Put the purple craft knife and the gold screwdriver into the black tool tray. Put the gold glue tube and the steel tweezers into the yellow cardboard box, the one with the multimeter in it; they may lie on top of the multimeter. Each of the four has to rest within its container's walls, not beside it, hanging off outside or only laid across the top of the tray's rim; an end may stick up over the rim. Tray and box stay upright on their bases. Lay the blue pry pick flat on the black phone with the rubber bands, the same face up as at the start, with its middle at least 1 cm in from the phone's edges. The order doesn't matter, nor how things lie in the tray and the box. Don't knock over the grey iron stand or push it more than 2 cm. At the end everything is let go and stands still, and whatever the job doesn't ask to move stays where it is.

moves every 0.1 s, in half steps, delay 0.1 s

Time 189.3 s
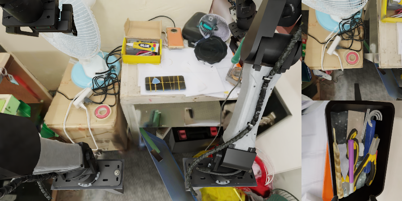C559 R601610384545588513588454513038 L445565337500589545600500500094

R489464483500502500506
R484466487
R485468495
R487466499507500497500
R493458503509500496500
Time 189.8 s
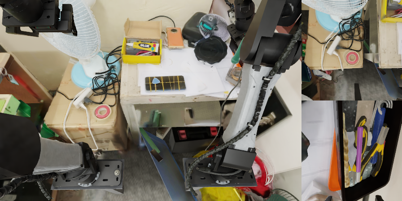C559 R599611381544590508588456514044 L445565337500589545600500500094

R497456503509500496500
R498456505509500496500
R499456507511500495500
R499456509511500495500
R499458509512500497500
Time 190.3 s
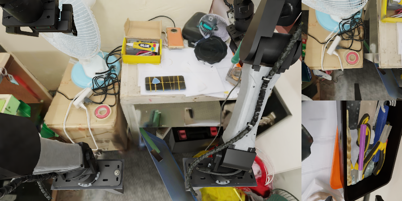C559 R599611381544590507589456515044 L445565337500589545600500500094

R499456509514500497500
R499456509514500497500
R499458509514500497500
R499458509514500497500
R499458509514500497500
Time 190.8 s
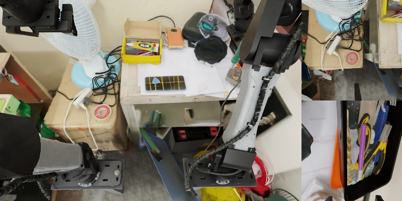C559 R599611381544590507589456515044 L445565337500589545600500500094

R500500500500500500500
hold
hold
hold
hold
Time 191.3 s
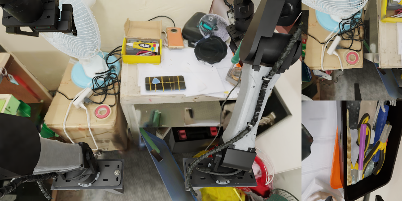C559 R599611381544590507589456515044 L445565337500589545600500500094

hold
hold
hold
hold
hold
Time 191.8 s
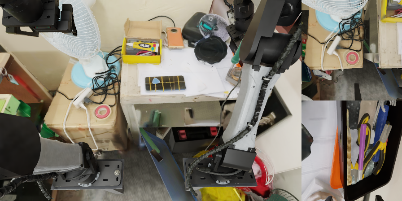C559 R599611381544590507589456515044 L445565337500589545600500500094

done
